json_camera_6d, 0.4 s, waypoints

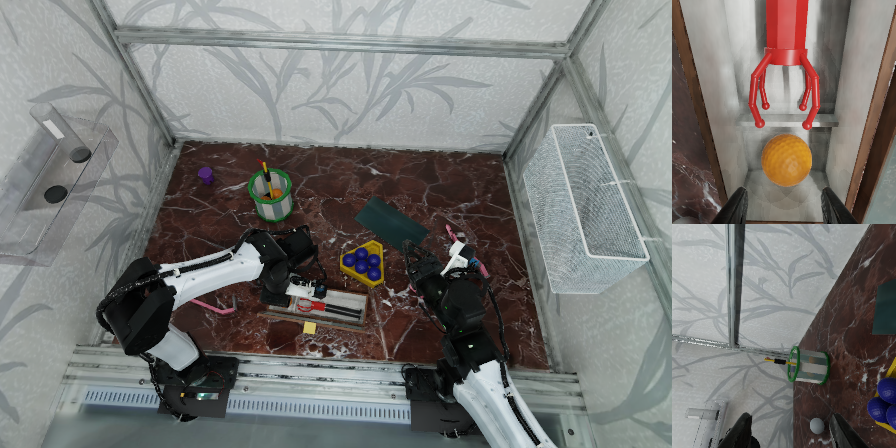R 164 60 840, -41 -73 55, 26 49 83, 45. L -136 180 947, 0 49 87, -16 86 -49, 46. Camera 972, 0 -51 -86
{"right": {"position": [0.164, 0.060, 0.840], "rotation": [0.876, -0.482, 0.012, 0.257, 0.488, 0.834], "gripper": 0.045}, "left": {"position": [-0.136, 0.180, 0.947], "rotation": [0.987, 0.140, -0.081, -0.162, 0.858, -0.488], "gripper": 0.046}}

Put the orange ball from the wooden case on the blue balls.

{"right": {"position": [0.164, 0.060, 0.840], "rotation": [0.875, -0.483, 0.013, 0.256, 0.487, 0.835], "gripper": 0.046}, "left": {"position": [-0.138, 0.195, 0.970], "rotation": [0.987, 0.145, -0.076, -0.163, 0.850, -0.501], "gripper": 0.046}}
